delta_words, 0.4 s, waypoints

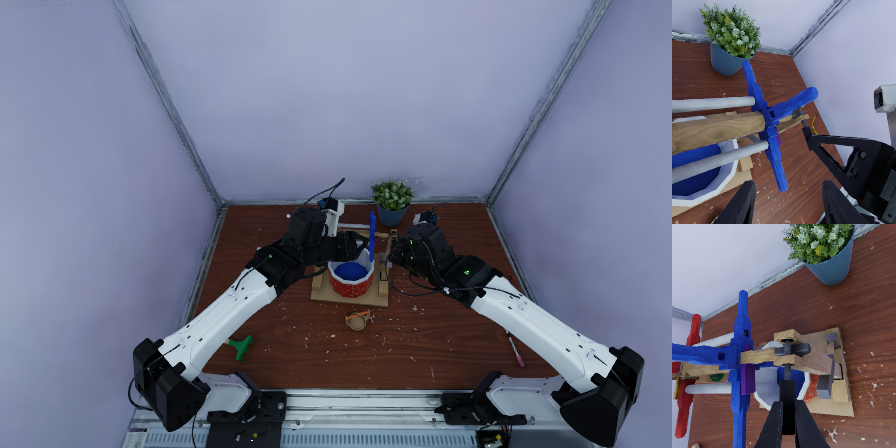R 143 620 426, -26 61 75, 85 51 -12, 11. L 36 576 416, 71 47 52, 69 -60 -41, 50. Camera 895, -2 77 64, 100 3 0

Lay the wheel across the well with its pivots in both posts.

R left 4 up 1 tipnear 1 ccw 1 close 11 L right 0 tipaway 0 close 1
